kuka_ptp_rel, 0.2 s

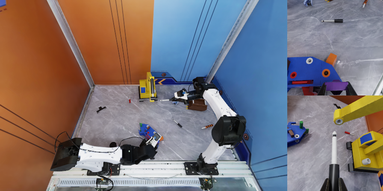R joints 2 102 94 -63 -57 -95, 372 -151 245, 16 84 -52, 91 8 40, 14. L joints -83 71 34 -1 -29 -21, 121 -19 124, 57 -61 -55, -74 -67 -1, 27. Camera -128 55 874, 65 0 -76, 0 -100 0

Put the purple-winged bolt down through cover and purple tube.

R: GRIP(0.0)
L: PTP_REL {A1 -0.07, A2 0.05, A3 0.09, A4 0.03, A5 0.01, A6 -0.39}
L: GRIP(0.0)
